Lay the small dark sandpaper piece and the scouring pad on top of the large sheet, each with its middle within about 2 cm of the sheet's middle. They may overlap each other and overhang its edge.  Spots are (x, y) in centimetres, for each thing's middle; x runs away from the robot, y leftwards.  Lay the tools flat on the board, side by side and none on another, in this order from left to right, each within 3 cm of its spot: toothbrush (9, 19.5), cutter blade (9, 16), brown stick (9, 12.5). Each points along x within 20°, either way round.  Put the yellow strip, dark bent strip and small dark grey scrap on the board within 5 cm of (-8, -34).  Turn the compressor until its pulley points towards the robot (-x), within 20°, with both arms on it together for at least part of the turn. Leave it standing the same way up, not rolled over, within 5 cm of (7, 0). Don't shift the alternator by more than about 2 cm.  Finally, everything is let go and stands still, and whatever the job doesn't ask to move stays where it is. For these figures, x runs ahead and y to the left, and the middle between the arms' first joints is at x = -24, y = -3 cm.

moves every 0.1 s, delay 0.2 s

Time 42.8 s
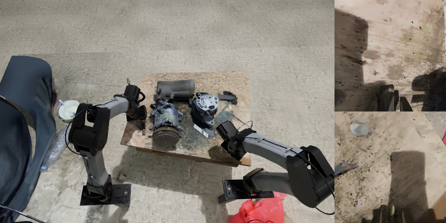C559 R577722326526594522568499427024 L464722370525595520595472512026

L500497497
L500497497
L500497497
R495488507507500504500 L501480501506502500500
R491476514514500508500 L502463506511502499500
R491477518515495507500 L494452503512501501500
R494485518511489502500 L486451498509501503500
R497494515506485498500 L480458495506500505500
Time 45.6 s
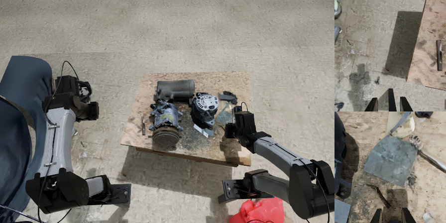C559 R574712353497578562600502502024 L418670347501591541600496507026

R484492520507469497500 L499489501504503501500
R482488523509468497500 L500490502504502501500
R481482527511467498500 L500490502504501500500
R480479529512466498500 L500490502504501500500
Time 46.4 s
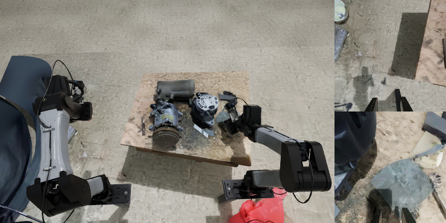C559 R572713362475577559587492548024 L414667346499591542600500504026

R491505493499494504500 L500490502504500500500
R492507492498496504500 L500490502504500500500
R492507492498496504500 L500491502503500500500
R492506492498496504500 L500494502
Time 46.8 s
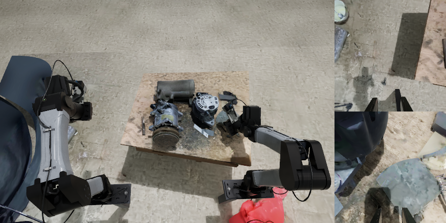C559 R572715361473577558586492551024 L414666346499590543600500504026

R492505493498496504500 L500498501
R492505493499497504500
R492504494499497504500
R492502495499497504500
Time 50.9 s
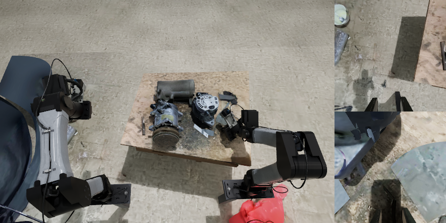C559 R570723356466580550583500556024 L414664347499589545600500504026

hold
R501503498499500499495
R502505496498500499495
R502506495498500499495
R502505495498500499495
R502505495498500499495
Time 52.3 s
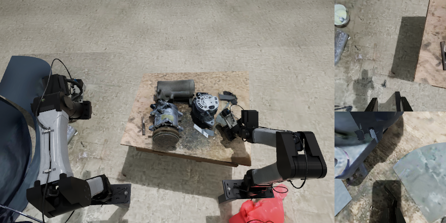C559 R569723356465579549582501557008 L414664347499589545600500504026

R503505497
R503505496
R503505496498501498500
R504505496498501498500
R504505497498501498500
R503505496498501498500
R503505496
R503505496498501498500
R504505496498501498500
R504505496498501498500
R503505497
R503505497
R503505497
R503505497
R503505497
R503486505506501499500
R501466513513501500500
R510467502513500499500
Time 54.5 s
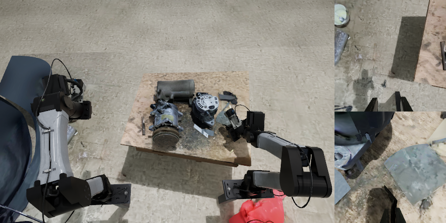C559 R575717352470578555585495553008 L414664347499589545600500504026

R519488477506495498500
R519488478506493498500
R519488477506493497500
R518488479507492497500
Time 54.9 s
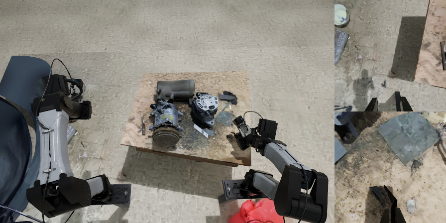C559 R584717341474580554586494551008 L414664347499589545600500504026

R506495485505492499500
R495502490503492502500
R489506491500493504500
R490506493499495504500
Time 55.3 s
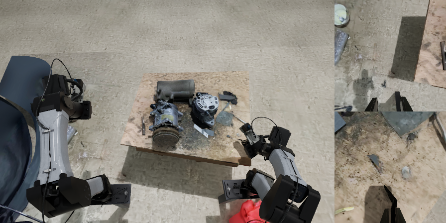C559 R589717334474581553585492553008 L414664347499589545600500504026

R492503495500497504500
R493502497500498504500
R494501498501498504500
R494501498501498504500
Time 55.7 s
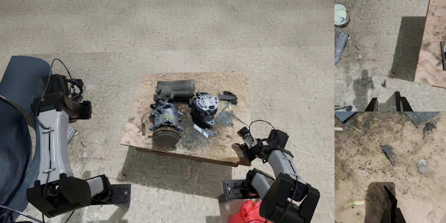C559 R587720330471582549583496556008 L414664347499589545600500504026

R494500499501499504500
R494500500501499504500
R495499500501499504500
R496499500501499503500
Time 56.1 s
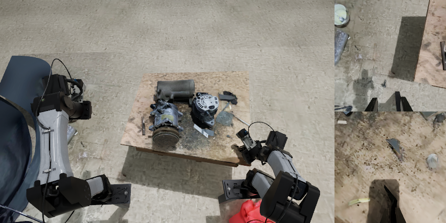C559 R585722328469583547583499556008 L414664347499589545600500504026

R496499501501499503500
R496499501502499502500
R496498501502499502500
R497498500
R497498501
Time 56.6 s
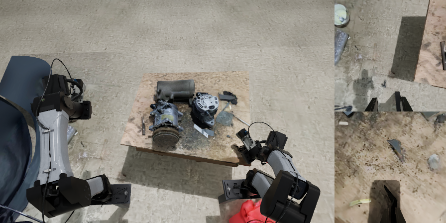C559 R585722328468582547583500556008 L414664347499589545600500504026

R497499501
R497498501
R497498501
R497498501
R497498501
R497498501
R497498501
R498498501
R499498501
hold
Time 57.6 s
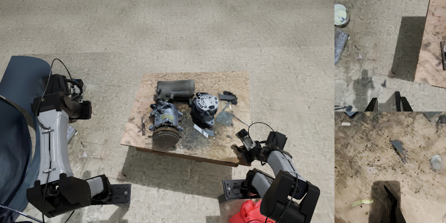C559 R584722328467582547583501556008 L414664347499589545600500504026

hold
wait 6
R500499501500500501514
R500499501500500500510
hold
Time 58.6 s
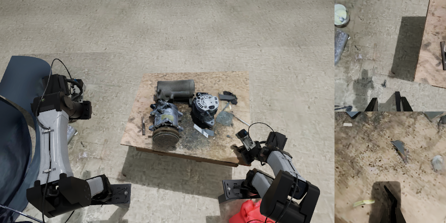C559 R584722328466582547582501557011 L414664347499589545600500504026

R500499502
hold
hold
hold
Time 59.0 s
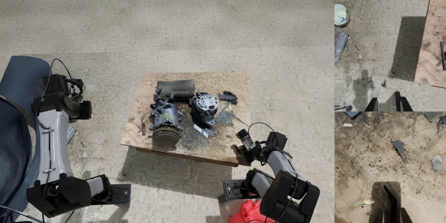C559 R584722328466581547582501557018 L414664347499589545600500504026

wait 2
R505488508508500496500
R508477515515500492500
R503477522512493491500
R496485522504486491500
R493489525499482490500
R496486531501480488500
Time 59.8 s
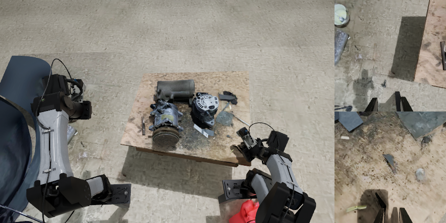C559 R584718332468579552578491562018 L414664347499589545600500504026

R496485533502480487500
R496486533502479487500
R496486532502479487500
R495487530501478487500
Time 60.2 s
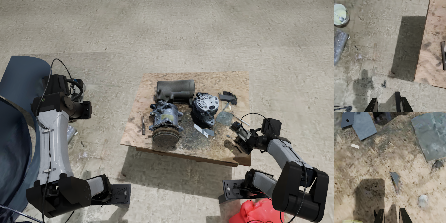C559 R581716339464583543564489576018 L414664347499589545600500504026

R494488530501478487500
R494487531501478487500
R494488531501477487500
R494488531502477487500
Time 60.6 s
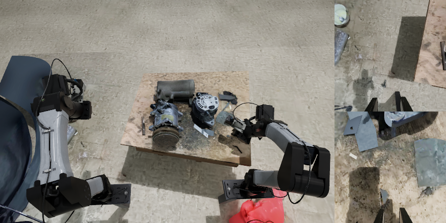C559 R577713347463588531543487589018 L414664347499589545600500504026

R498497517500484490500
R501504504499490493500
R504508495497495496500
R503508494497497497500
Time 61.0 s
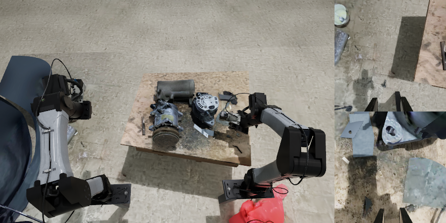C559 R575712354465591522524486596018 L414664347499589545600500504026

R502509493497498498500
R502510491496499498500
R502511488495499498500
R502511489495499498500
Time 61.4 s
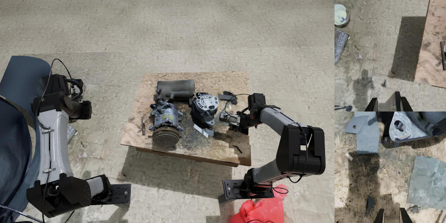C559 R575713353466592519521488597018 L414664347499589545600500504026

R502511489495499498500
R502510490495499498500
R502508492496499498500
R502506494497499498500
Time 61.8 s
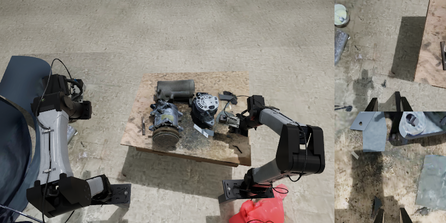C559 R575716350466592516521491597018 L414664347499589545600500504026

R502505495498499498500
R502505495498499498500
R502505494498499498500
R502504495498499498500
R502504496
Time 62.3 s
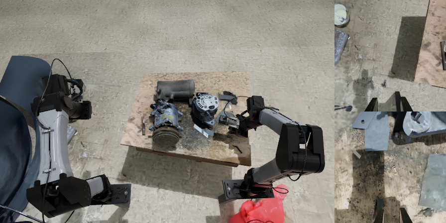C559 R575716350466593515521492597018 L414664347499589545600500504026

R502503496
R502503496
R502503496
R502503496
R502503496
R502503497
R501502498
R500502499
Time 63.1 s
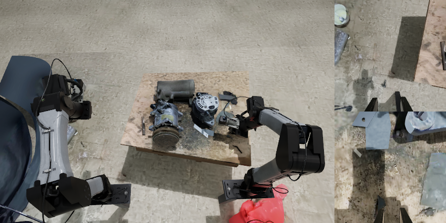C559 R575717349466593515521492597018 L414664347499589545600500504026

R500502499
R500502499
R500502498
R500501498
R500501499
R500501499
hold
R500504498498500499512
R499507497497500497512
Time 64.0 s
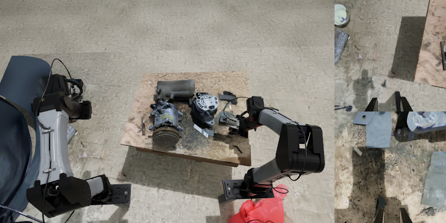C559 R576717349467593514520492598018 L414664347499589545600500504026

R499508497496500497506
R500508496496501497500
R501508497496502497500
R501507497496502497500
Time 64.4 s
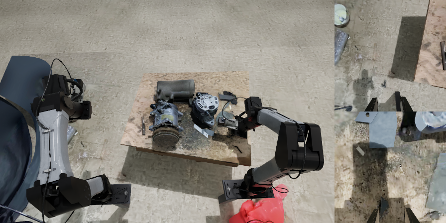C559 R575719348469594512519494598030 L414664347499589545600500504026

R501508497496502498500
R501508497496502498500
R501507497496502499500
R500507496496502499500
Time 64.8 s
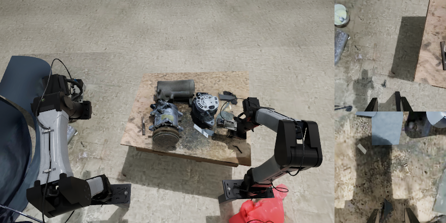C559 R575721347471595508518497598030 L414664347499589545600500504026

R500508497496502500500
R500508497496502500500
R500508496495502500500
R500500500500500500500
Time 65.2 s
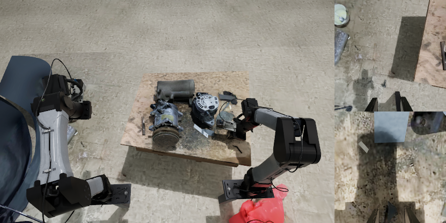C559 R575723346472596505519500598030 L414664347499589545600500504026

R500500500
R500499499
R500499499
R500498499
R500498500
R501498500500500500495
R501498500500500500495
R500498500500500500495
R500498501500500500495
R501498501500500500495
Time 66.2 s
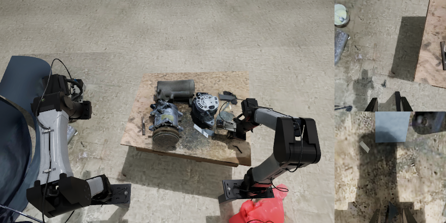C559 R575723346472596505519501598024 L414664347499589545600500504026

R500498501500500500495
R500498502501500500495
R500498502501500500495
R501498502501500500495
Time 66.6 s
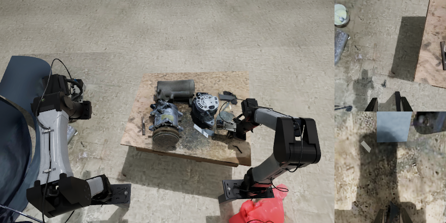C559 R575723345472596504519501598016 L414664347499589545600500504026

R500498502501500500495
R500498502501500500495
R501498502501500500495
R500498502501500500495
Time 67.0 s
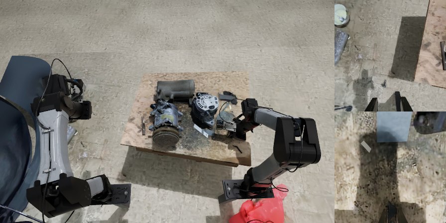C559 R575723345472596504519501598010 L414664347499589545600500504026

R500498502501501500495
R500498502501501500495
R500498502501500500508
R500498501
R501498502
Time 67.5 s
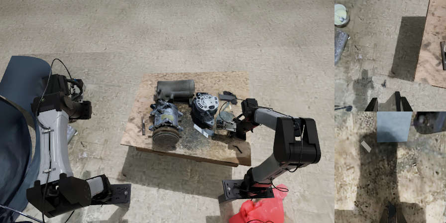C559 R575723345472596504519501598009 L414664347499589545600500504026

R500498502
R500498502
R500498502
R501498502
R500498502
R500498502
R501498502
R501498502
R500498502
R500498502
R501498502
R500498502
R500498502
R501498502
R500498502
R500498502
R501498502
R501498502
R500498502
R500498502
R500498502
R500498502
R501482509508500500500
R501466516516500500500
R506468501515496500500
R512481481509492500500
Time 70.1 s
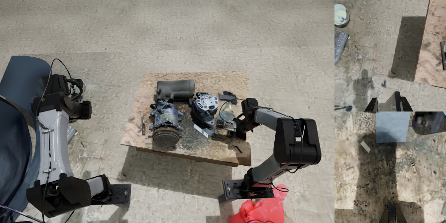C559 R575719347472595510519495598010 L414664347499589545600500504026

R515498465502490500500
R516501463501488501500
R514499464502486502500
R512498467503485502500
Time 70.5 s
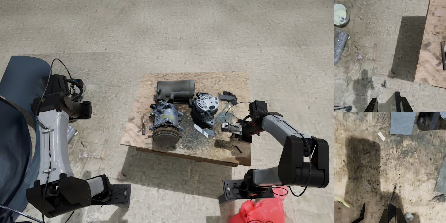C559 R579715340473595514513489599010 L414664347499589545600500504026

R506498479504488502500
R500504485501491503500
R496509485497495504500
R494511483494498504500
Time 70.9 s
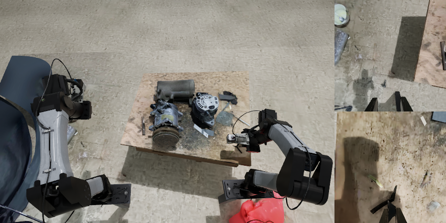C559 R583715330471595511500489599010 L414664347499589545600500504026

R495508488495500504500
R496507490495500504500
R496507490495500504500
R496507489495501503500
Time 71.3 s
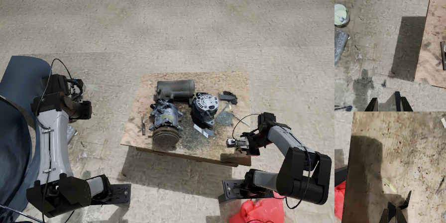C559 R582718326469595506498493600010 L414664347499589545600500504026

R496506490495501503500
R496506491495501503500
R496506491495501503500
R496506490495501503500
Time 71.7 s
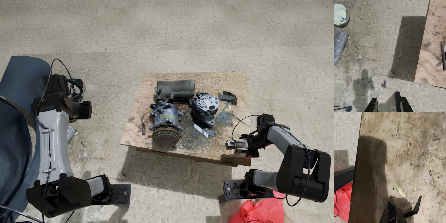C559 R581720324468595502498497600009 L414664347499589545600500504026

R497504493497501503500
R497502495498501503500
R497501497499501502500
R498501498499501502500
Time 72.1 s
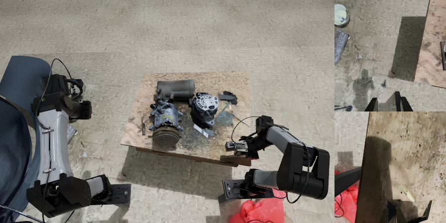C559 R581721322467595499498500600009 L414664347499589545600500504026

R498501498499501502500
R498500499
R498500499
R498501499
R498500499
R498500499
R498500499
R498500499
R498500499
R498500499
R498500499
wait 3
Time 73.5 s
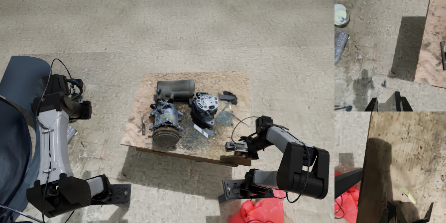C559 R580721321466594499498501600009 L414664347499589545600500504026

hold
R500501499499501501517
R500501499499501501517
R500501499500501500509
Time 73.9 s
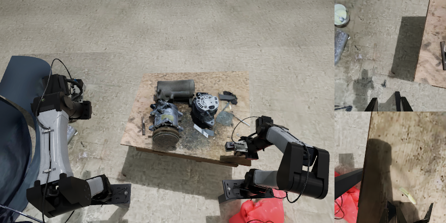C559 R580721321466594498498501600013 L414664347499589545600500504026

hold
hold
R501499502
R501499502
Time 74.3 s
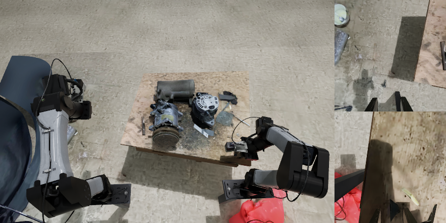C559 R580722320465594497499502600026 L414664347499589545600500504026

R501499502
R502489510509500498500
R504479518517500496500
R493480523516506501500
R480487523511511508500
R470493521505516514500
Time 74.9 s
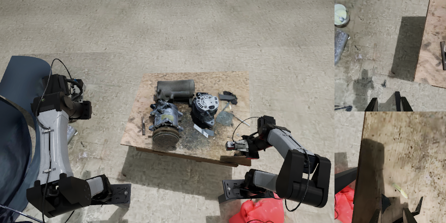C559 R581718324467594508499491600026 L414664347499589545600500504026

R465494519503518517500
R463493520503520518500
R463492519502520519500
R463492518500521520500
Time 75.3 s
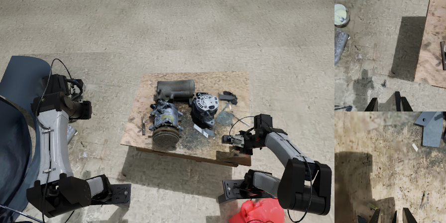C559 R572716333459588525515480597026 L414664347499589545600500504026

R464493517499521520500
R464493517499521520500
R465494516498522520500
R467494516498522520500
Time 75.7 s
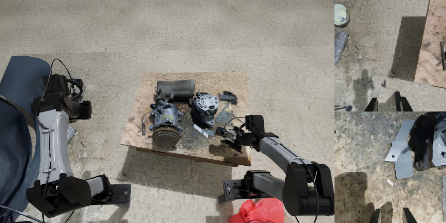C559 R562715340451578538533477592026 L414664347499589545600500504026

R470497516496522519500
R483502510494518512500
R487504509493517510500
R488501512497516509500
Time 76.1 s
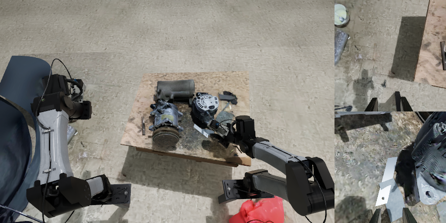C559 R550712346443565550551480584026 L414664347499589545600500504026

R486500513499515509500
R491502510498513506500
R498507505496510503500
R502509503496508500500
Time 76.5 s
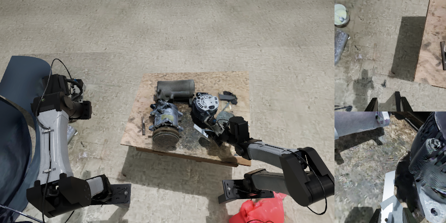C559 R545711349442559556562487577026 L414664347499589545600500504026

R503510501496505499500
R502508501498504498500
R502508501498503498500
R502508501498502498500
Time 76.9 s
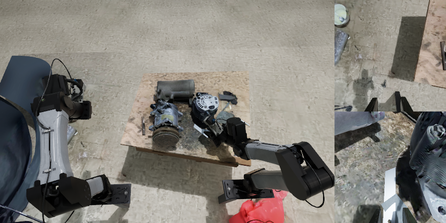C559 R545714349445562556567492574026 L414664347499589545600500504026

R501506501
R500503502
R500500503
R500500503
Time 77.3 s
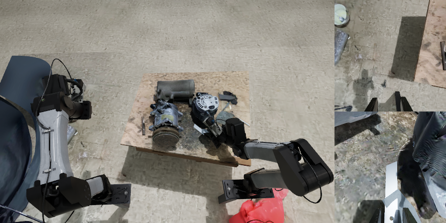C559 R545717348446564554567494574026 L414664347499589545600500504026

R500499503
R500499503
R500499503
R500499503
R500499503
R500500503
R500500503
R500500502
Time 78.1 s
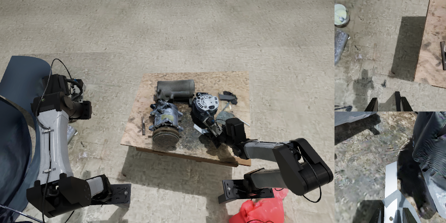C559 R545717349446564555567493574026 L414664347499589545600500504026

R500499502
R500499502
R500499502
R500499502
R500499502
R500499502
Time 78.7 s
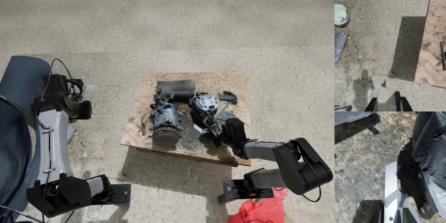C559 R545717349447564555567493574026 L414664347499589545600500504026

hold
hold
hold
hold
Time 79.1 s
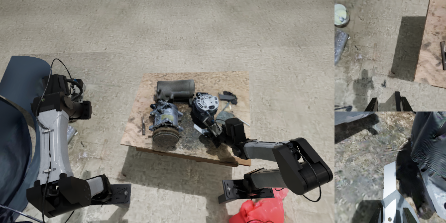C559 R546717349447564555568493573026 L414664347499589545600500504026

R499502500499500499516
R499506499499500499516
R499506499498500499508
R500507499
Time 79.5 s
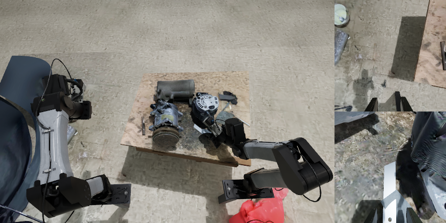C559 R545718349447565555568492573038 L414664347499589545600500504026

R500508498498500498500
R500508498
R500508498498500498500
R501508498497500499500
